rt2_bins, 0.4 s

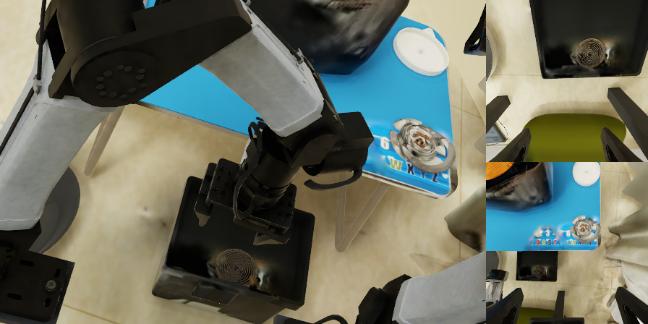R 276 -274 580, 45 0 -89, -1 -100 0, 95. L 142 -51 291, 0 1 -100, -8 -100 -1, 73. Camera -297 109 988, 61 -18 -77, 12 -94 31

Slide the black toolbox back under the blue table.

0 128 128 128 128 128 128 0 110 101 69 131 125 124 41
